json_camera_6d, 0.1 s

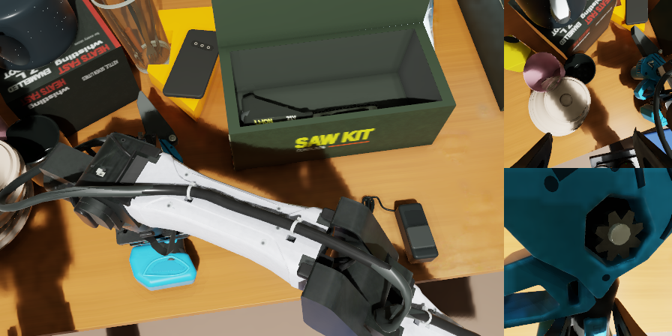R -125 84 686, 6 25 97, 98 -18 -2, 38. L -352 -41 502, 15 1 99, 97 19 -15, 74. Camera 711, -4 -45 -89
{"right": {"position": [-0.125, 0.084, 0.686], "rotation": [-0.166, -0.952, 0.259, 0.984, -0.176, -0.018], "gripper": 0.038}, "left": {"position": [-0.352, -0.041, 0.502], "rotation": [0.187, -0.982, -0.022, 0.971, 0.188, -0.146], "gripper": 0.074}}

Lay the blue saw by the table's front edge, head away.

{"right": {"position": [-0.124, 0.083, 0.686], "rotation": [-0.167, -0.951, 0.258, 0.983, -0.180, -0.025], "gripper": 0.053}, "left": {"position": [-0.351, -0.041, 0.502], "rotation": [0.187, -0.982, -0.022, 0.971, 0.188, -0.147], "gripper": 0.074}}
